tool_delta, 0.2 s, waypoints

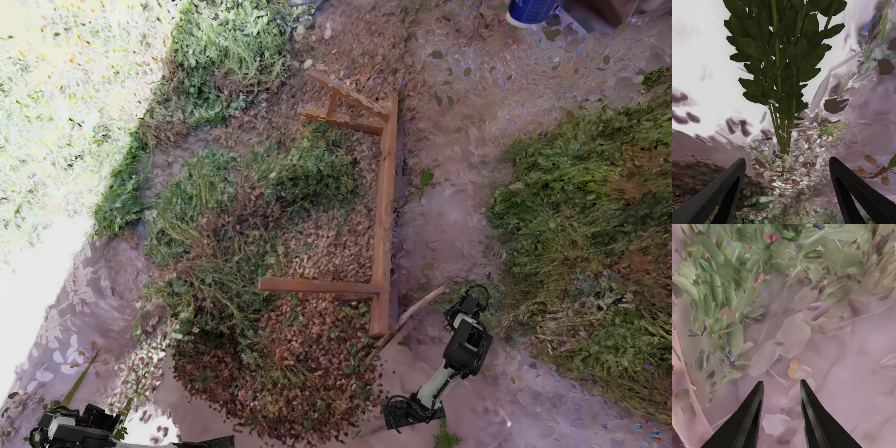R 491 1470 298, 25 95 17, 43 4 -90, 38. L -813 1461 -43, 6 99 13, -96 2 29, 85. Camera 1520, 0 89 45, 100 0 0

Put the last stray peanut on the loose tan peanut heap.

R487512519495493498501 L500500500500500500499
